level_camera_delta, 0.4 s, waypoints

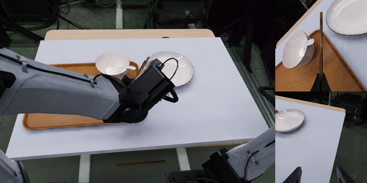R 415 433 353, -39 53 75, 89 0 46, 60. L 6 470 364, -4 60 80, 80 50 -33, 4. Camera 550, 4 80 59, 100 -5 0

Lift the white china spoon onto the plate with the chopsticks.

R500500500500500500501 L488500506500501501496
